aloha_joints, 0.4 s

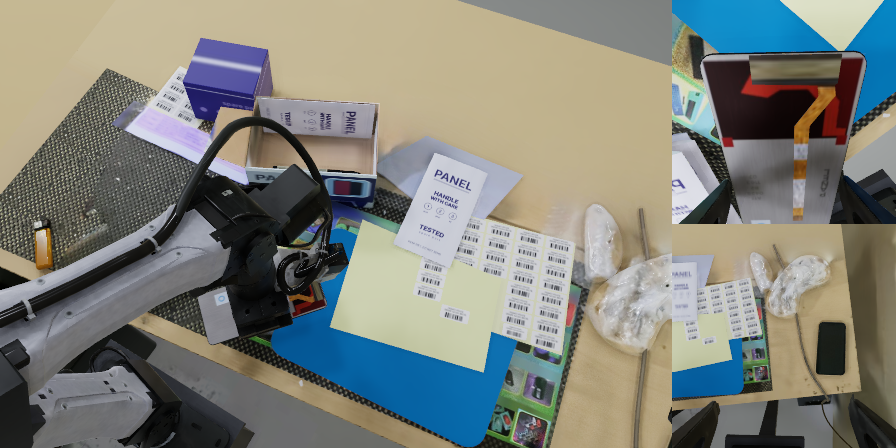R joints -13 77 99 -85 -6 -12, 273 -271 307, 47 1 -88, 2 -100 0, 92. L joints -14 77 49 -64 1 28, 194 180 70, -2 0 -100, -67 -74 2, 72. Camera 69 -6 780, 35 20 -92, 50 -87 0
[-0.248, 1.346, 0.858, -1.110, 0.018, 0.497, 0.78, -0.224, 1.346, 1.731, -1.480, -0.107, -0.207, 1.00]

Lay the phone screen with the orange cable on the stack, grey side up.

[0.038, 1.316, 0.858, -1.116, 0.005, 0.752, 0.65, -0.224, 1.346, 1.731, -1.480, -0.107, -0.207, 1.00]
